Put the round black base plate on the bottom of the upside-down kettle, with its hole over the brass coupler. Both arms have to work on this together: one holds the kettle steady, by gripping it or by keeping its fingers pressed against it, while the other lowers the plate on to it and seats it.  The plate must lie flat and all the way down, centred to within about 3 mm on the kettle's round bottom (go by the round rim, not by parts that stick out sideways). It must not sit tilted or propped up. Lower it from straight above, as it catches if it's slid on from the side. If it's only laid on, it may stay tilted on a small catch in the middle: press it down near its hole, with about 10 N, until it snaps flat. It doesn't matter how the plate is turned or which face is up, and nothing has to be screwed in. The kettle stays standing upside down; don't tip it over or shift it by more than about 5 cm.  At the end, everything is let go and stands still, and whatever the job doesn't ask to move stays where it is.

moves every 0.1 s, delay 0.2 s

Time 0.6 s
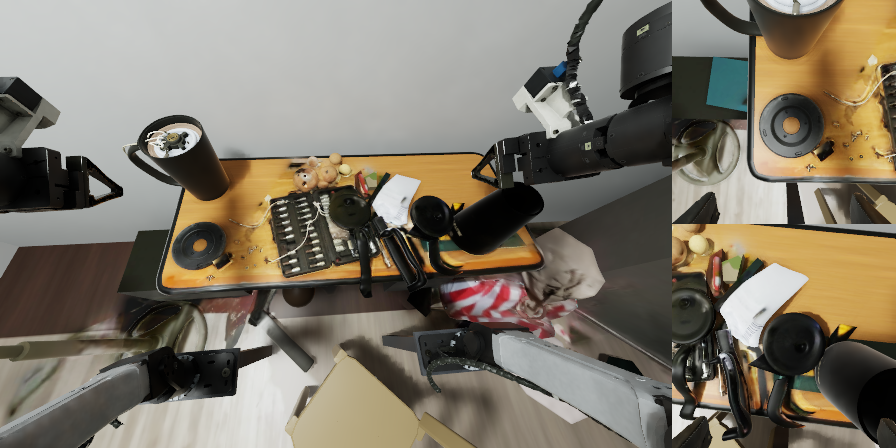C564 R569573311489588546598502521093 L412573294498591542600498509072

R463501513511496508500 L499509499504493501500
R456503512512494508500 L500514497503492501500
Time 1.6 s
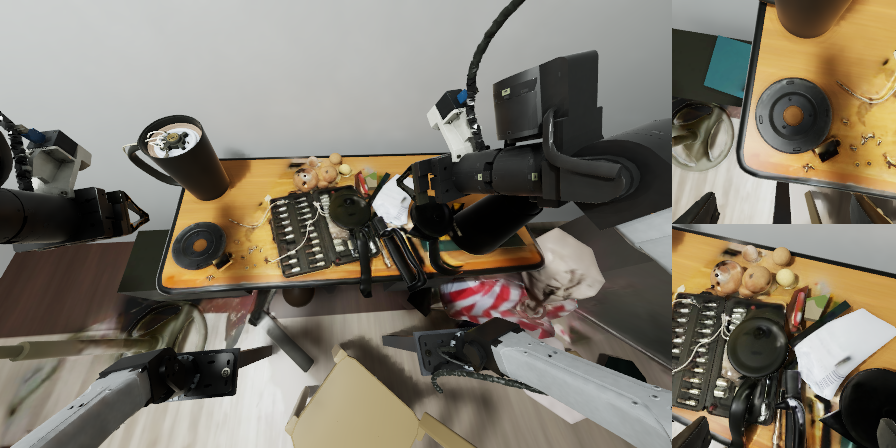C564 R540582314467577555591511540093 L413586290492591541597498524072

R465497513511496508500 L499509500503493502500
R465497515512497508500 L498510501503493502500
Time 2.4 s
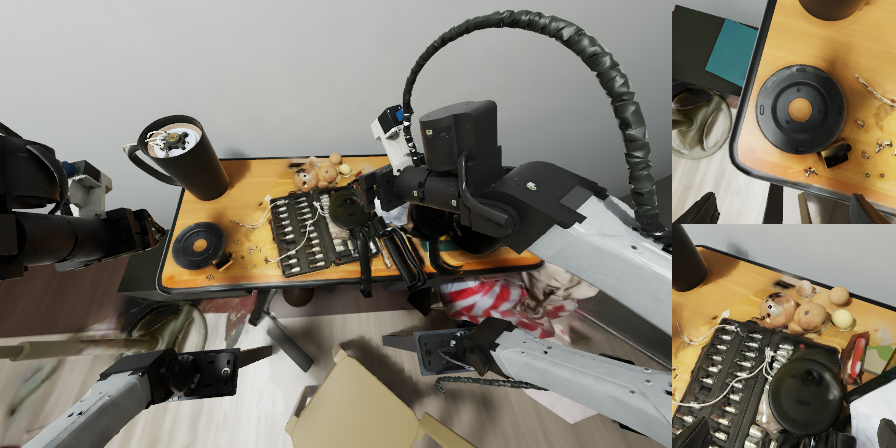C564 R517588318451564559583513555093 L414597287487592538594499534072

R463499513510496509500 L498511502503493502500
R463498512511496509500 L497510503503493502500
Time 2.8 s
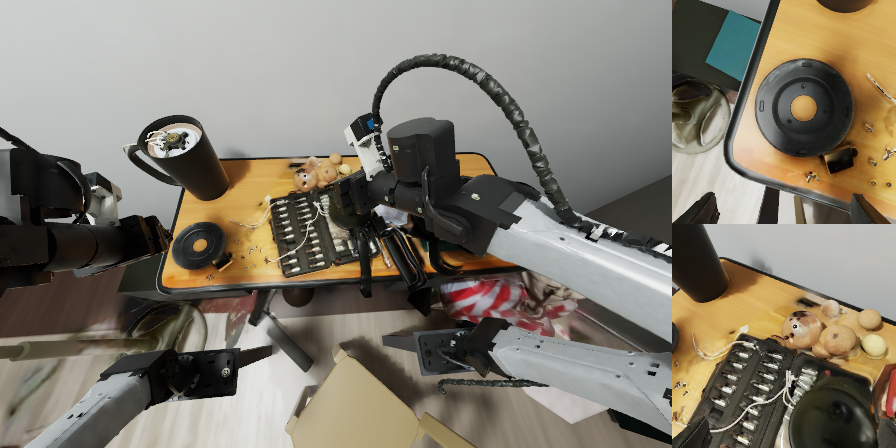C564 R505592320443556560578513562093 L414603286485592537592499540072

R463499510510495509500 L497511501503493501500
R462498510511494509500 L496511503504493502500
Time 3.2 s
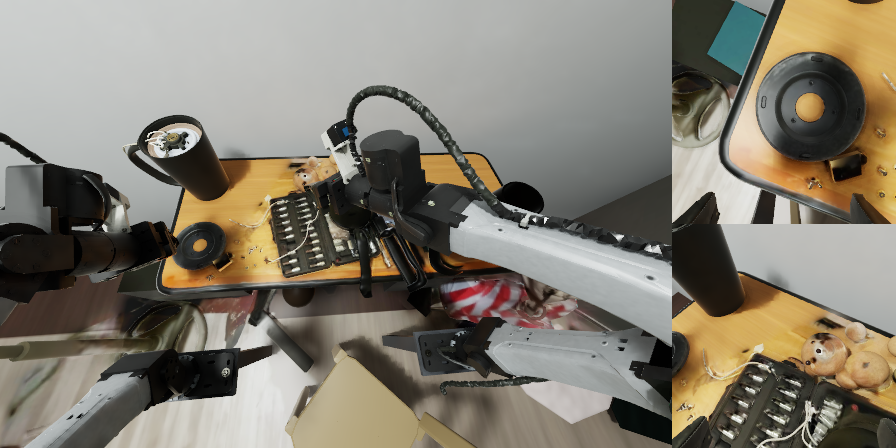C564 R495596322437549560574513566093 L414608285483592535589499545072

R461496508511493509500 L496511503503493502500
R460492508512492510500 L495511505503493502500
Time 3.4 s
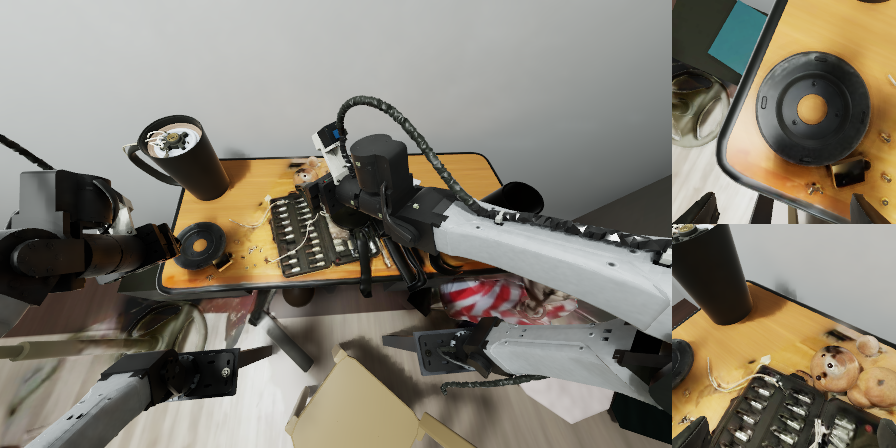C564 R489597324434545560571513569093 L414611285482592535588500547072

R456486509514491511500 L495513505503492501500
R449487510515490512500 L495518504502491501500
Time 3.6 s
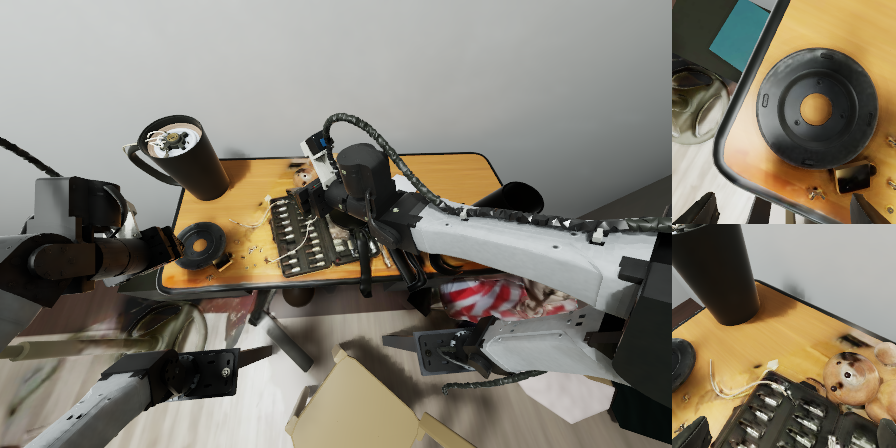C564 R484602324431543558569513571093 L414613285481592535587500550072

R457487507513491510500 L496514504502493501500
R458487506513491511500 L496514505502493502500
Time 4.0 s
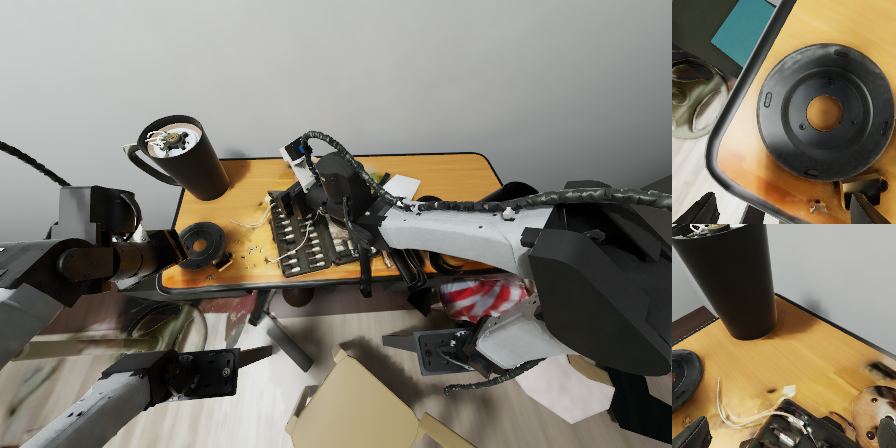C564 R473605326425535556562511577093 L413619285479592533584499555072

R459490505512491510500 L495514504502493502500
R460491503512491510500 L495511505502493502500
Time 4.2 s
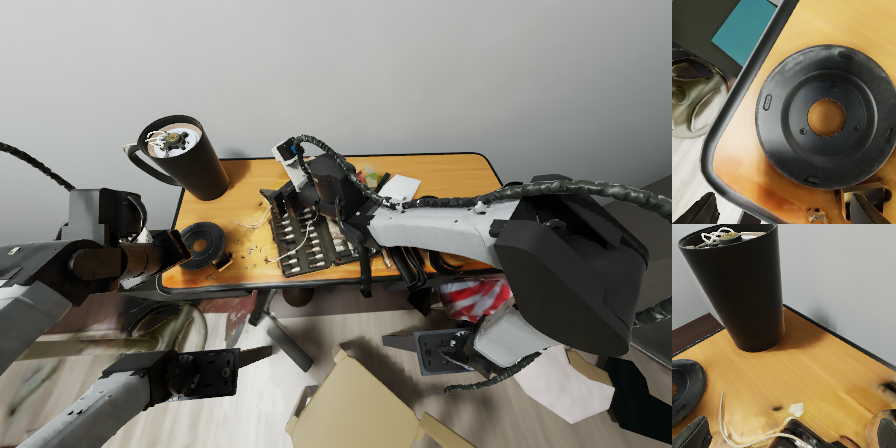C564 R467606328422530554559510580093 L413622286478592532582500557072

R460490504512491510500 L495510506503494502500
R457491505512491511500 L495511506502494502500
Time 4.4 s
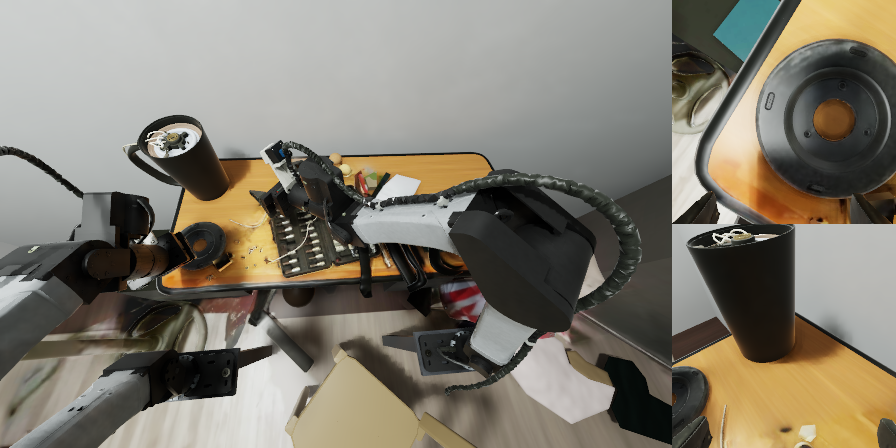C564 R460608329418525552555508583093 L413625286477592531580500560072

R461495502511491509500 L496510504501495502500
R473493499509493507500 L497505504502496502500
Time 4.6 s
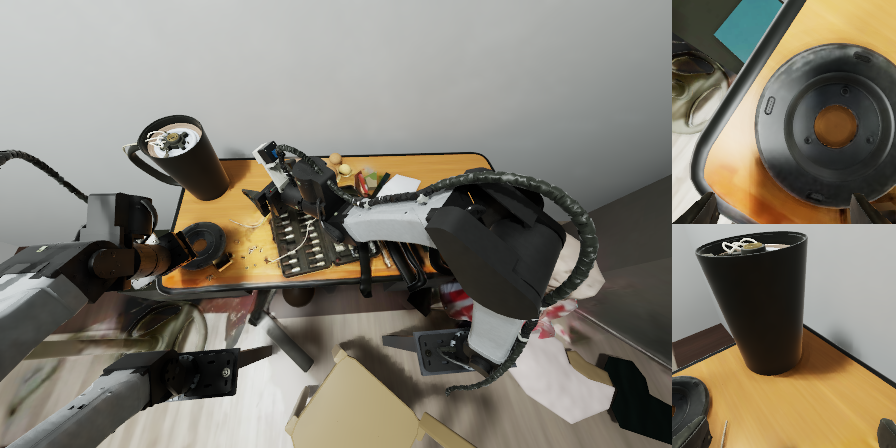C564 R455608330416521550552507585093 L412626286476592531579500561072

R477490499508494507500 L497502503502497502500
R479489500508495507500 L497500501501497502500
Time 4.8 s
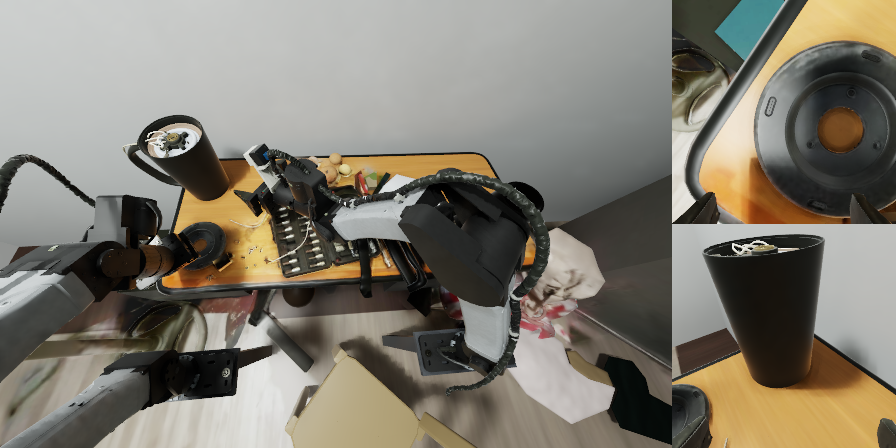C564 R450610331414517548549506587093 L412628287476592531578500562072

R478491500507495506500 L497500500
R480496499506495505500 L497500500
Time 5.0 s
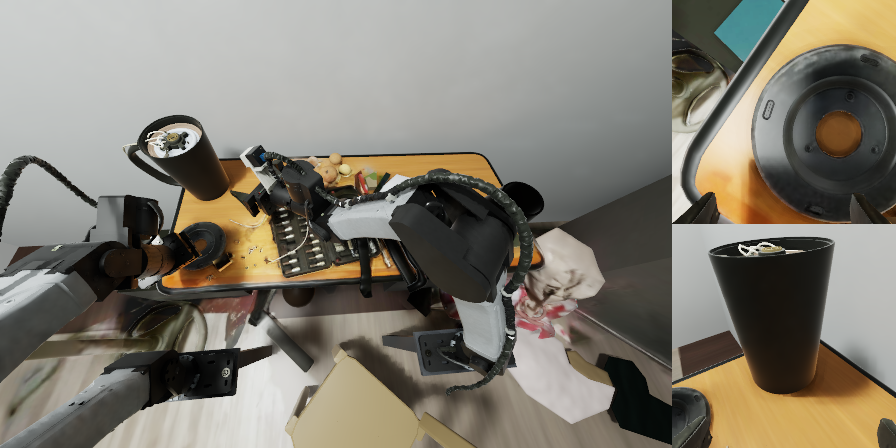C564 R448610331413515546547505588093 L412628287475592531578499563072

R483497498505496504500 L497500500
R484496498505496504500 L498500500
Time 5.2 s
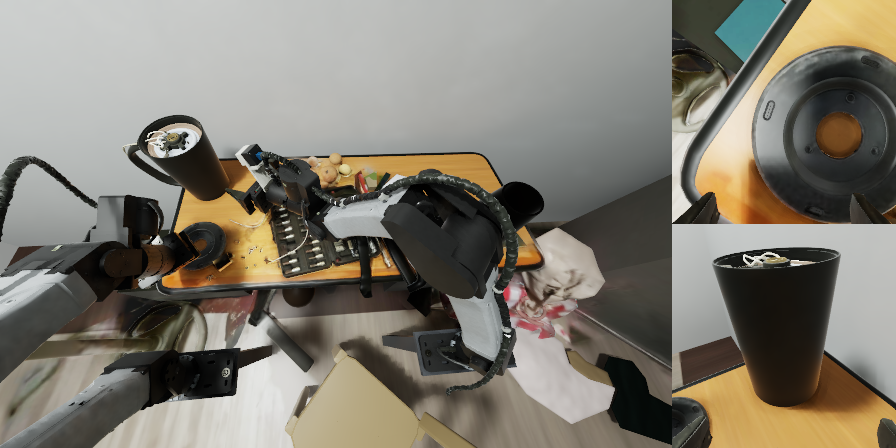C564 R445609332412512545546504589093 L412628287475592531577499564072

R485496498505496504500
R484496498506496504500
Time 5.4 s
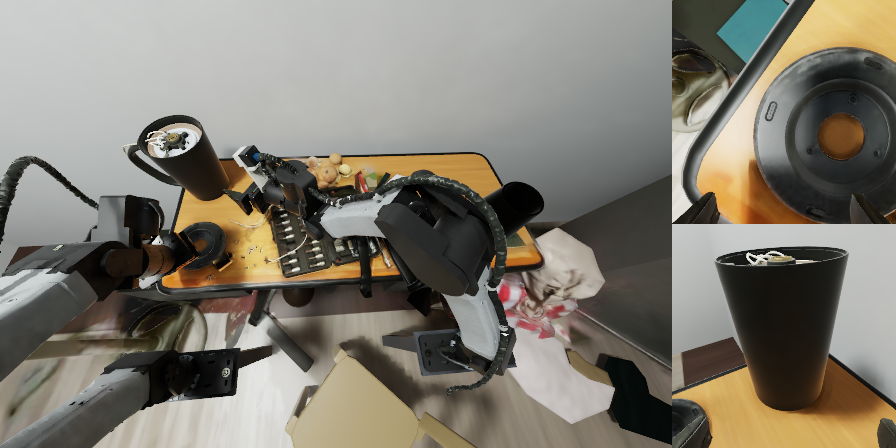C564 R443610332411511544545503589093 L412628287474591531577500564072

R486496497505497504500
R489496497504497503500
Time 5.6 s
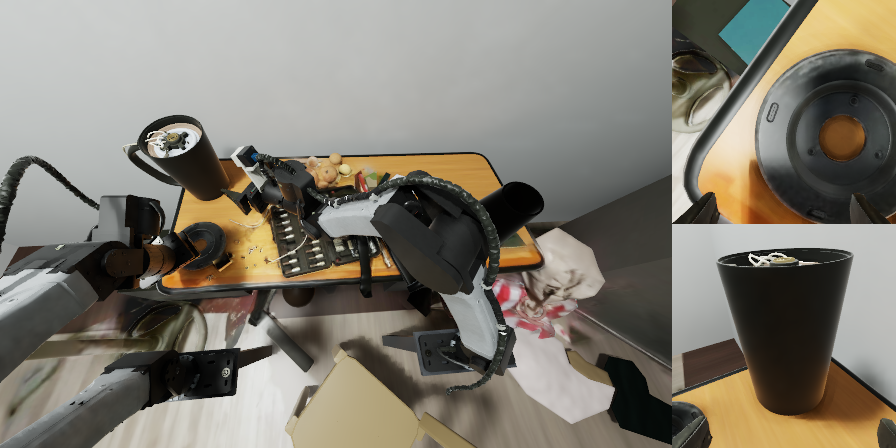C564 R442610333410510543544503590093 L412628287473591531576500565072

R491495497504498503500
R493494497504498503500
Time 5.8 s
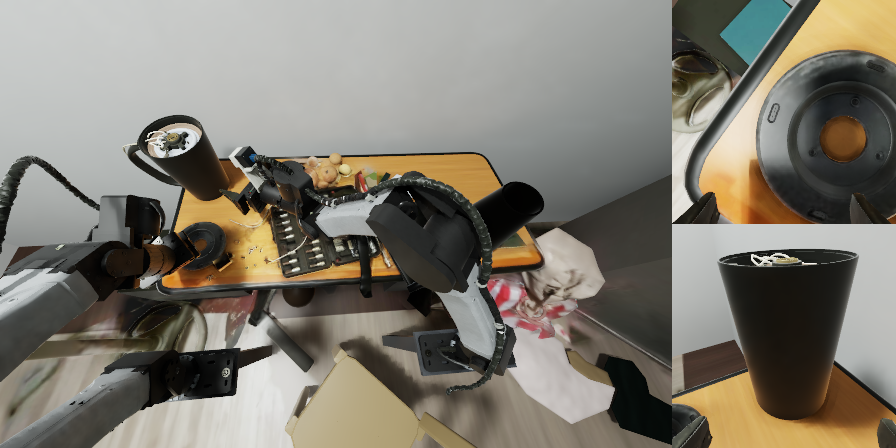C564 R441611333410509543543502590093 L412628287473591531576501565072

R493495497503498503500
R494496497503498503500
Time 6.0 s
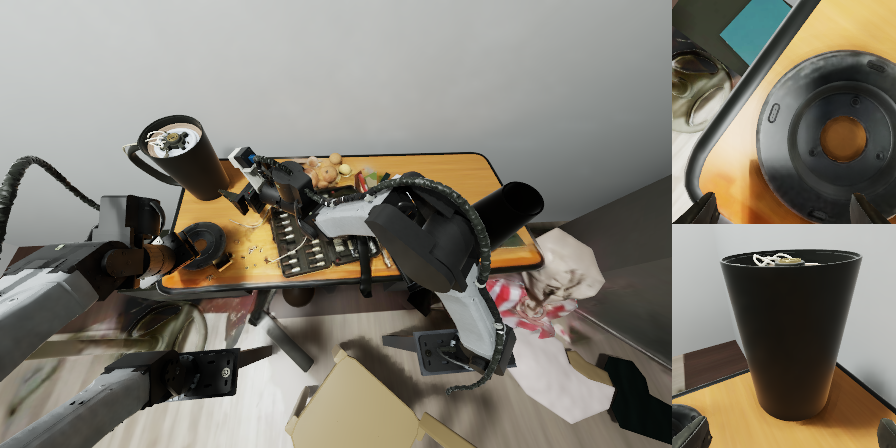C564 R440610333410508542543502590093 L412628287473591531576501565072

R494496497503498503500
R495497497502499502500
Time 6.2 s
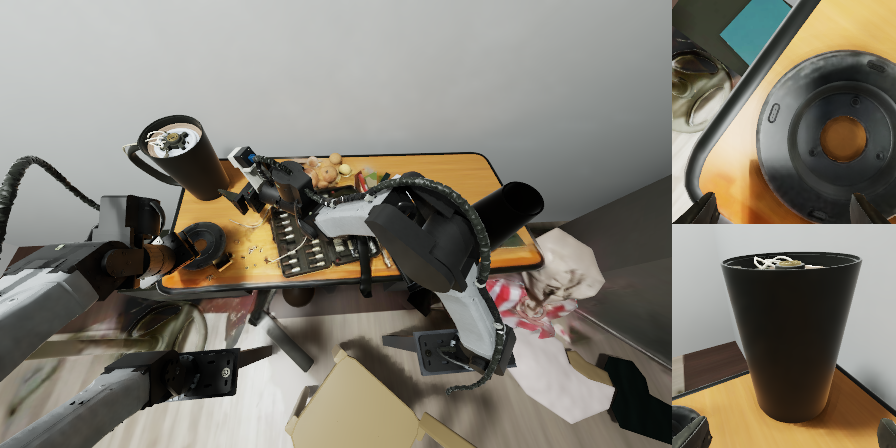C564 R440610333410507542542501591093 L412628287473591531576501565072

R496497498
R498496499
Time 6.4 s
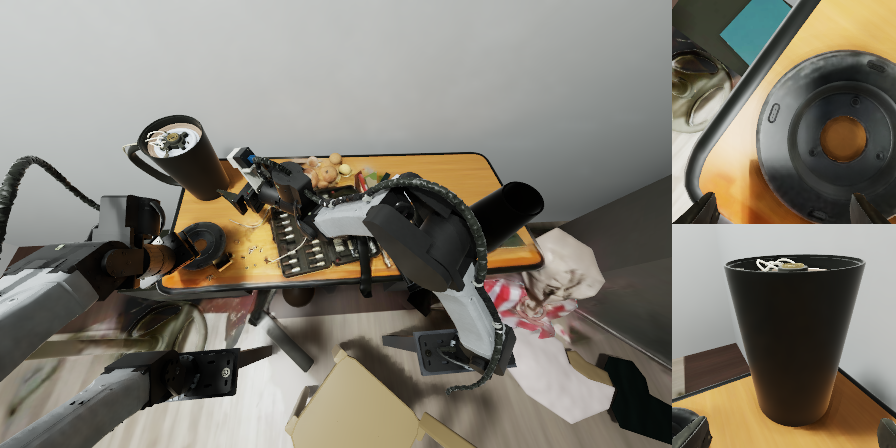C564 R440610332409506542542501591093 L412628287473591531576501565072

R499498501
hold
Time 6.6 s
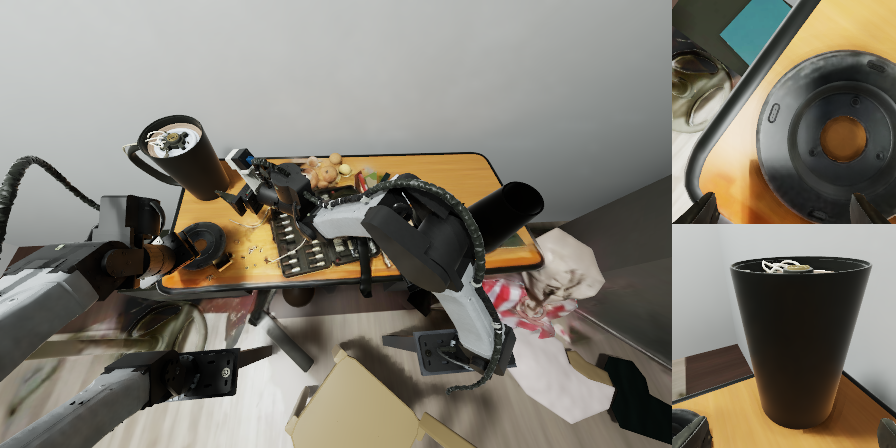C564 R439610332409505541541501591093 L412628287473591531576501565072

R501502502
R501502501
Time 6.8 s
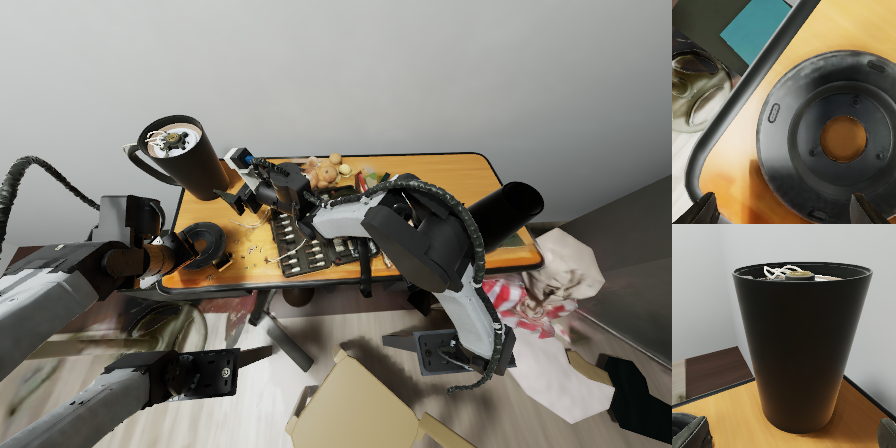C564 R438609332409505541541500591093 L412628287473591531576501565072

hold
R501501501
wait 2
R496503505 L496505508
R491504509 L491509515
R483506514 L490517519
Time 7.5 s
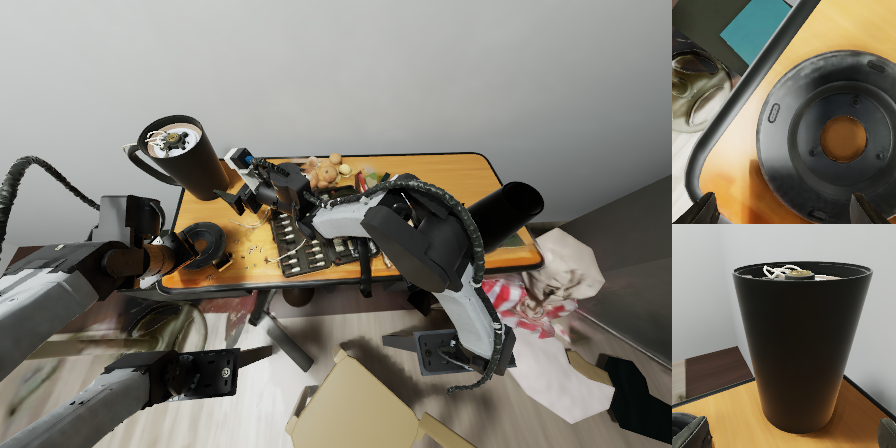C564 R438609332409504541541500591093 L412628287473591531576501565072

R479510517 L490518521
R476512517 L494515518504502500500
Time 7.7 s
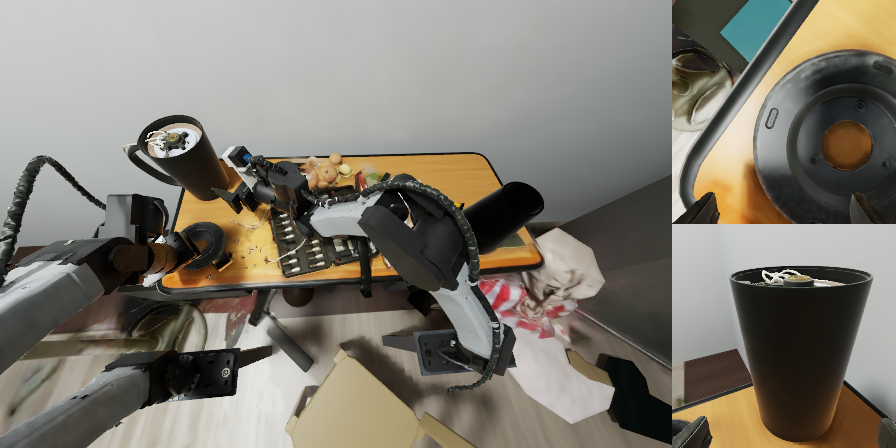C564 R436608333409503541541500591093 L411631288473592528576502565072

R477513515498500497500 L496512512504502499500
R484513510497500496500 L498507508504501499500
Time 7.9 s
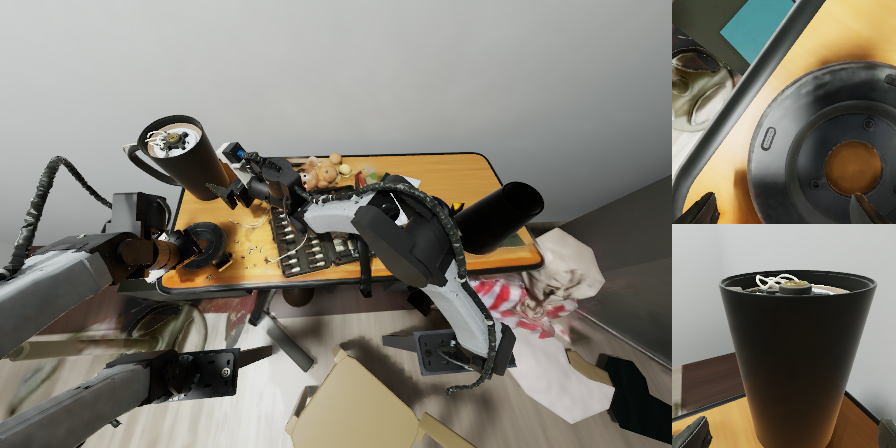C564 R431609337409501541541500591093 L409635292473592528576503565072

R486512507497500496500 L498504506503501499500
R486510505498500497500 L499503504
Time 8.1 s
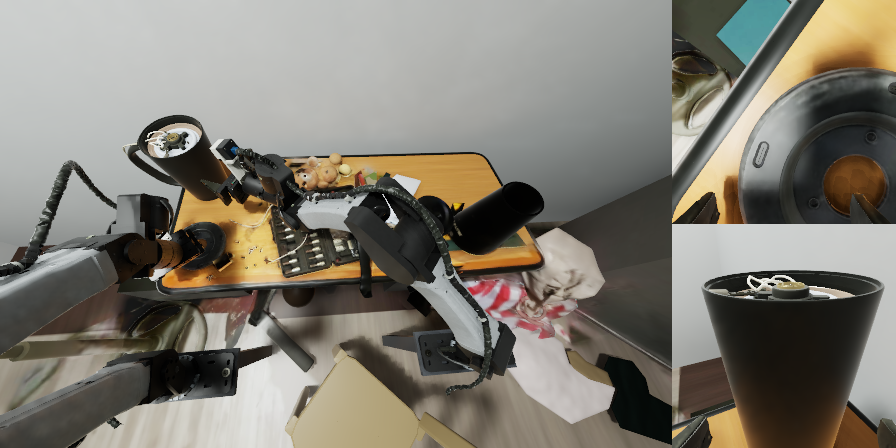C564 R429609339409501541541500591093 L409637292473592529576502565072

R486508505498500497500 L499504502
R488509503498500497500 L499503500
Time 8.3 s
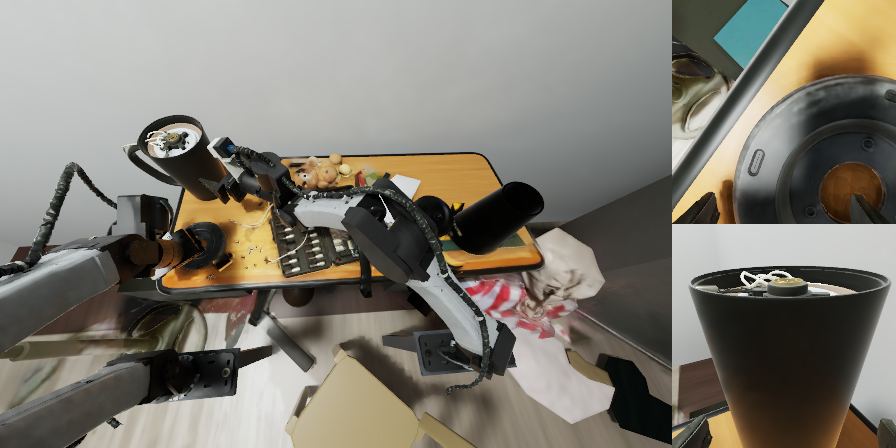C564 R427610340409502541541500591093 L409637293473591531577501564072

R490510502498500497500 L499502500
R492509502498500497500
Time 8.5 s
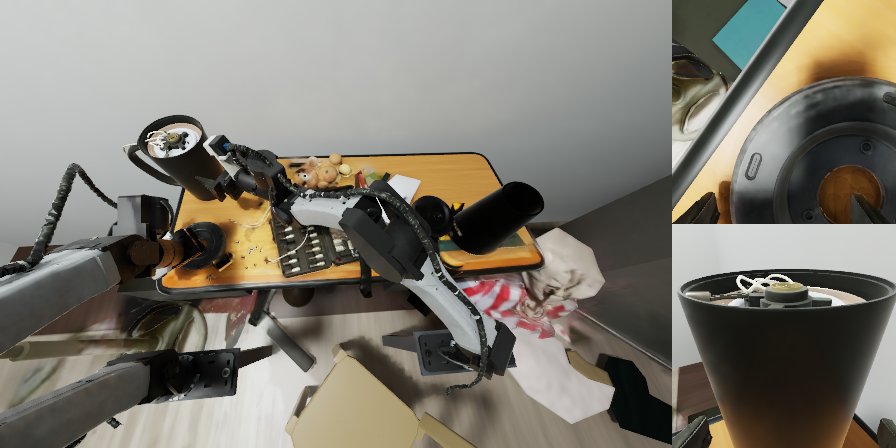C564 R425610341409502541541500591093 L409638293473591531577501564072

R492509502498500497500
R493508501498500497500
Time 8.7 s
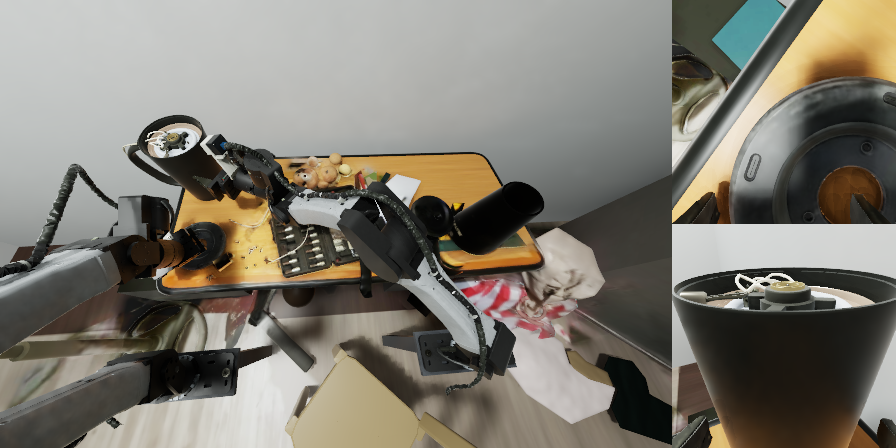C564 R423610342409502540541500591093 L409638293473591531577501564072

R493507501
R494507500
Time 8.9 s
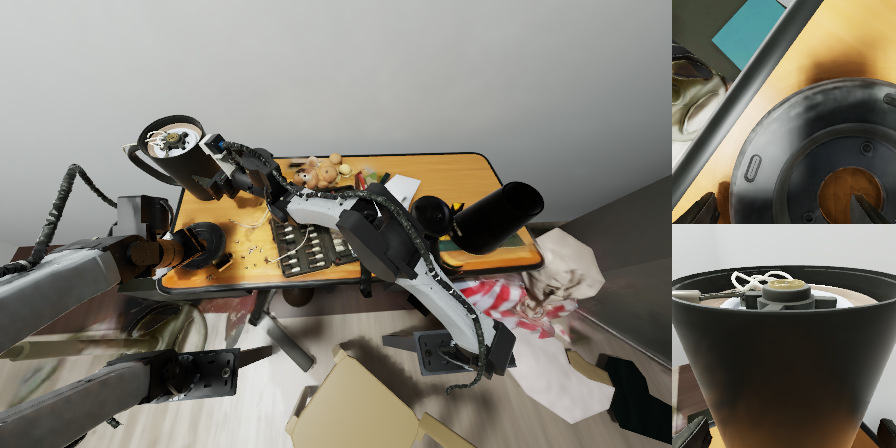C564 R422610342409503540540500591093 L408638294473591532577500564072

R495507499
R496507500
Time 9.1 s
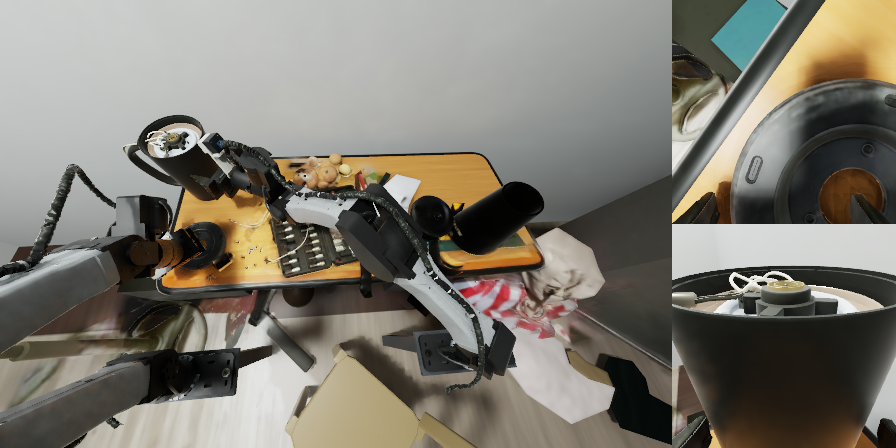C564 R421610343409503540540500592093 L408638294474591532577500564072

R497507500
R498507500
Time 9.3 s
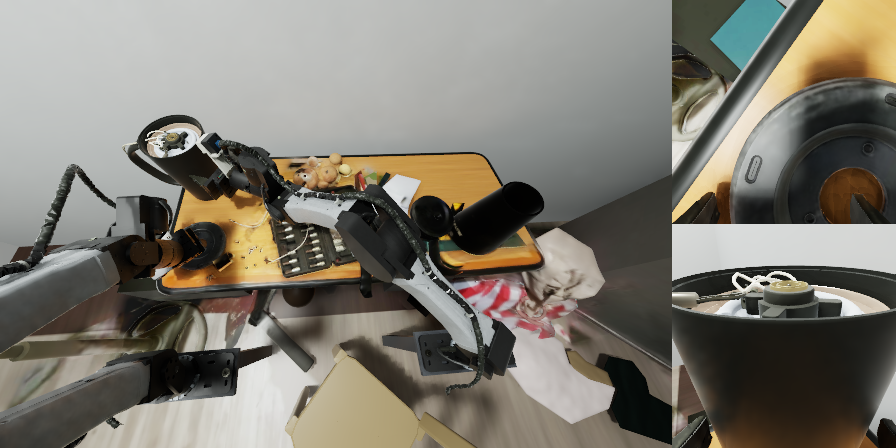C564 R421610343408503540540500592093 L408638293474591532577500564072

R499507500
R499507500
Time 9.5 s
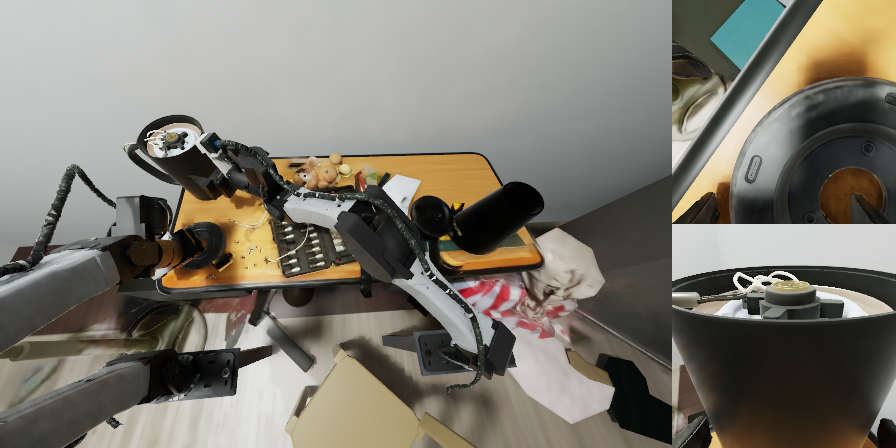C564 R420610343408503540540500592093 L408638293474591532577500564072

R499506500
R499504500
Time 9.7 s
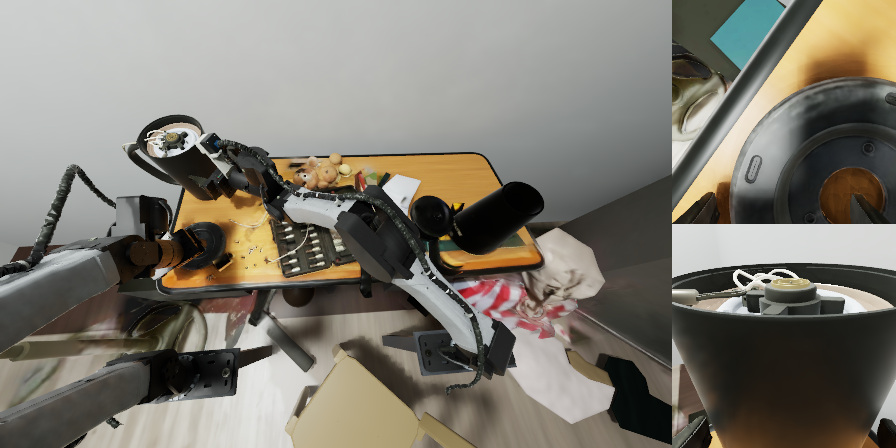C564 R420611343408504540540500592093 L408638293474591532577500564072

hold
hold
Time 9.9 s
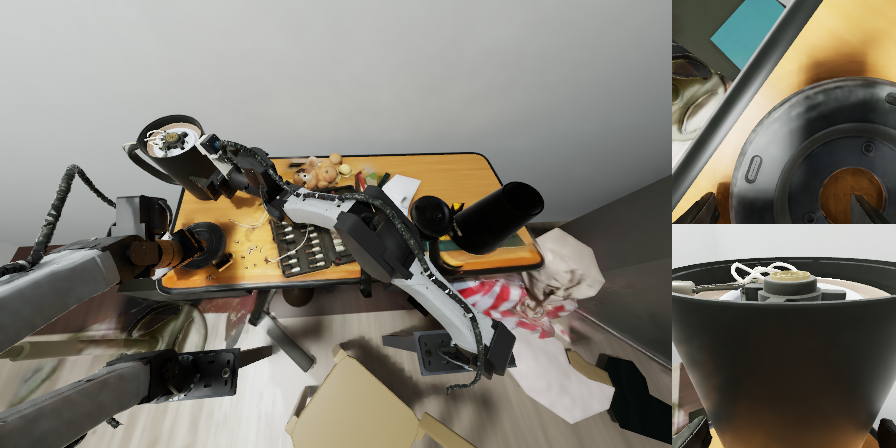C564 R420612343409505540540500592093 L408638293474591532577500564072

R500498500
R500497500
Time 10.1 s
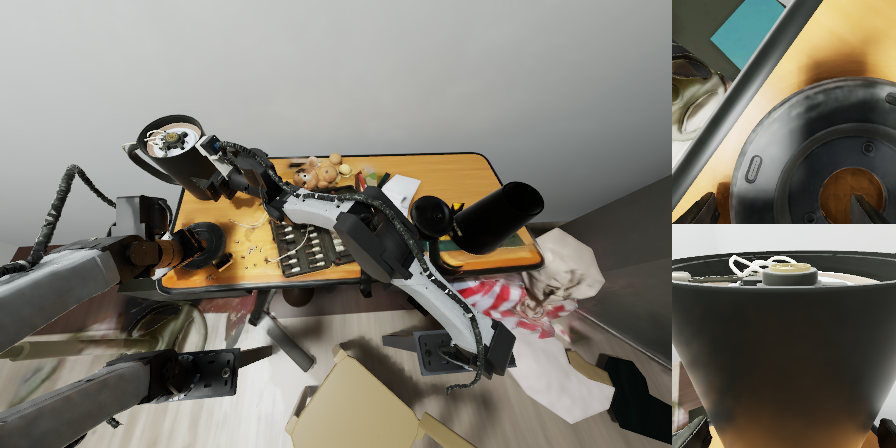C564 R420613343409506540541500591093 L408638293474591531577500564072

R500497500
R500497500
R500497500
R500498500
R500497500
R500498500
R500498500
R500498500
R500498500
R500498500
R500498500
R500498500
hold
R500498500
R500498500
R500498500 L500500500500500500460
R500498500 L500500500500500500460
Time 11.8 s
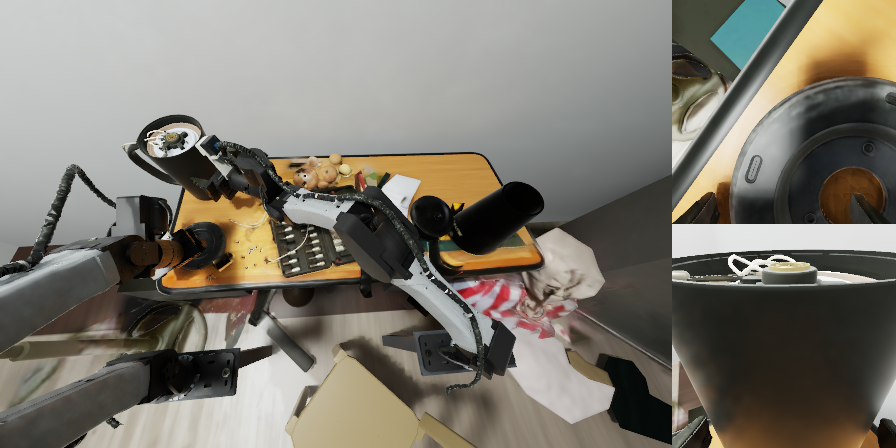C564 R420613343409506540541500591093 L408638293474591531577500564072

L500500500500500500460
L501502497499500500460
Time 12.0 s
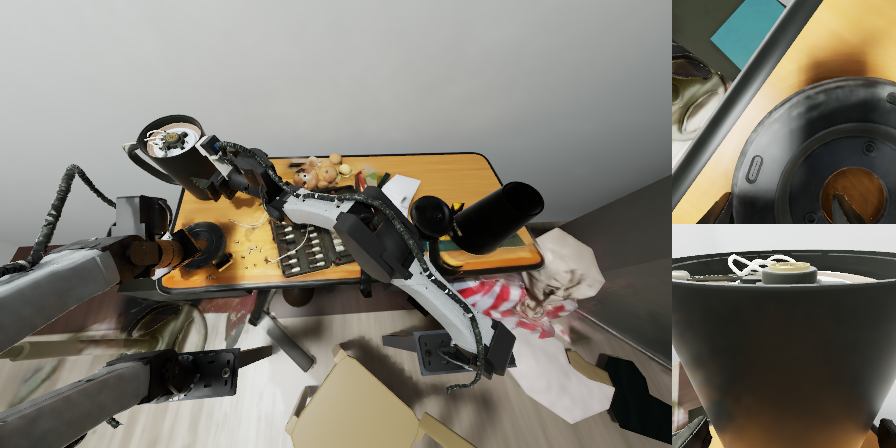C564 R420613343409506540541500591093 L408638294474591532577500564051

L501501498499500500460
R500498500 L501501498499500500460
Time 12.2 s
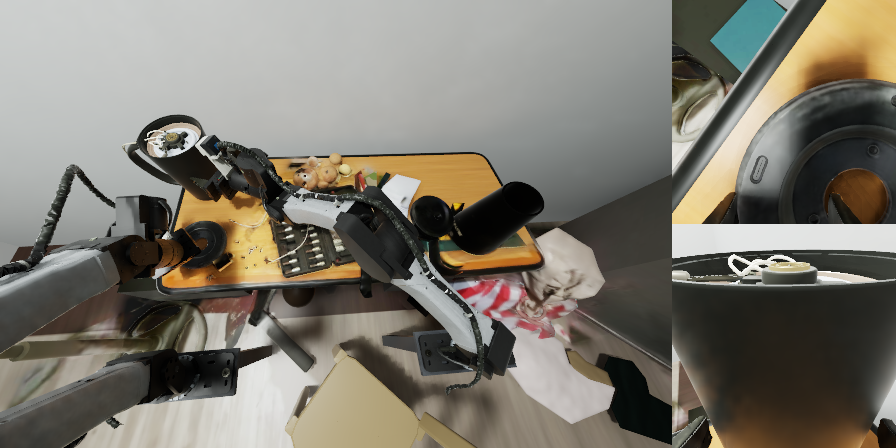C564 R420613343409506540541500591093 L408638294474591532577499564049

L501500498
L501500498
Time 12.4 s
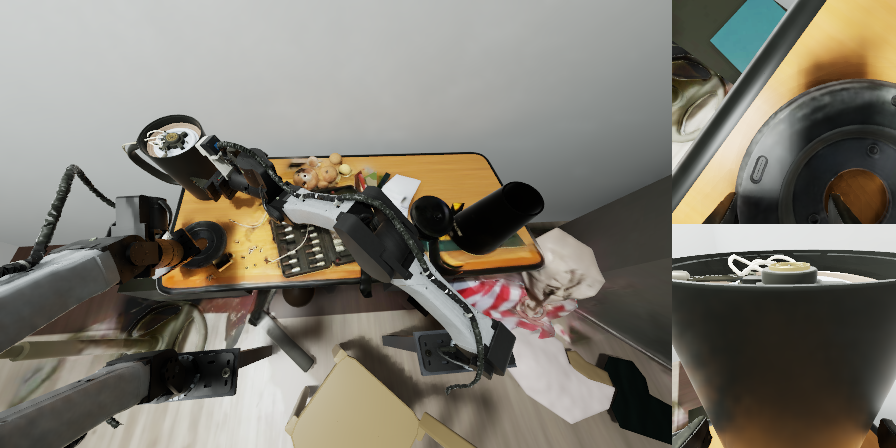C564 R420613343409506540541500591093 L408638294474591532577500564049

L500487498
L500475498
L500460499500503500490
L500448504502507501490
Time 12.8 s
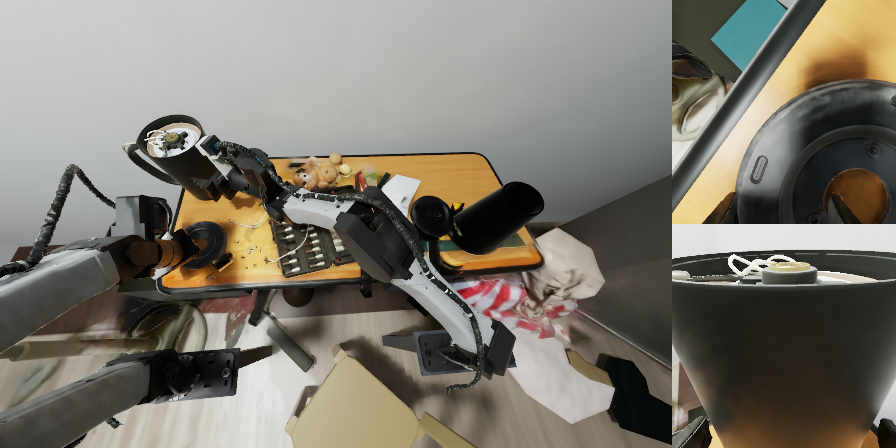C564 R420613343409506540541500591093 L408637293474591531577500564049

L500445506503509500490
L500446504501511500490
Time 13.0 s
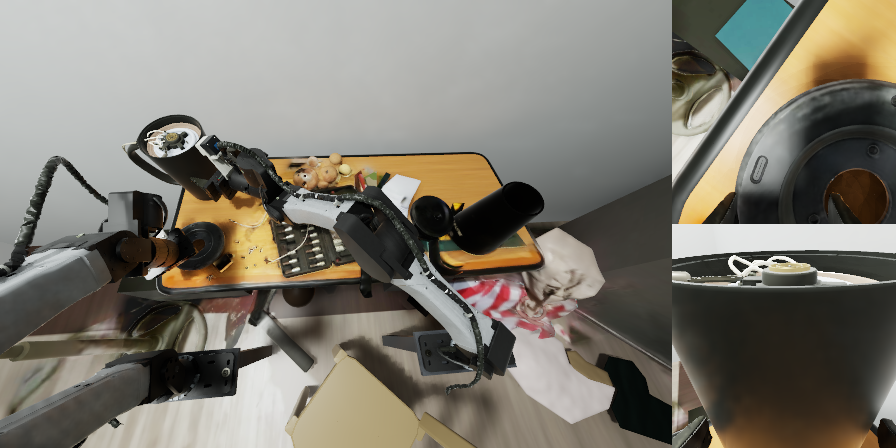C564 R420613343409506540541500591093 L408632292474592530577501563049

L501449501500513499490
L502450500500514499490
